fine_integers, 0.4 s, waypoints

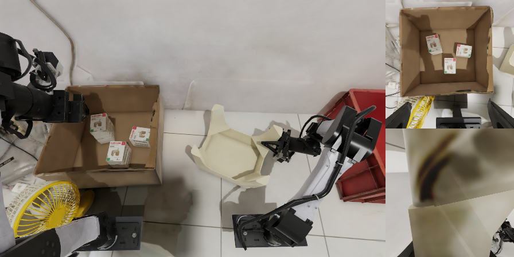R 353 -325 126, 37 89 -26, -87 43 23, 53. L 266 304 465, 45 0 -89, -1 -100 0, 92. Camera -20 2 882, 49 -2 -87, -2 -100 1
35271,-32505,12618,-8828,17445,9696,5328,26631,30378,46489,-30529,151,-7290,9180

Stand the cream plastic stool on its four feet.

35359,-31830,12691,-8781,17322,9780,1117,26637,30378,46500,-30527,150,-7298,9180
